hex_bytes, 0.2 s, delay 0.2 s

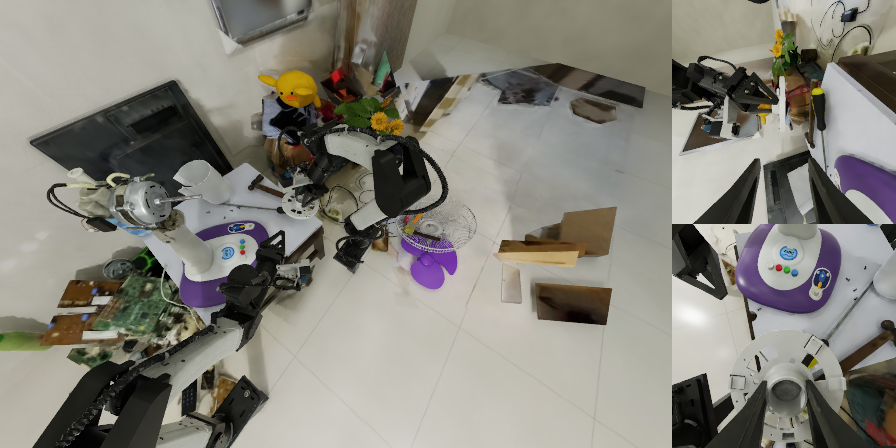R -114 563 409, -53 78 -33, -56 -3 83, 39. L -159 558 264, 23 18 96, -22 97 -13, 49. Camera 700, 0 87 49, 100 0 0

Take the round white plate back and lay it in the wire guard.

683969779638779A3AFFF7FA7F17EC80080080078C
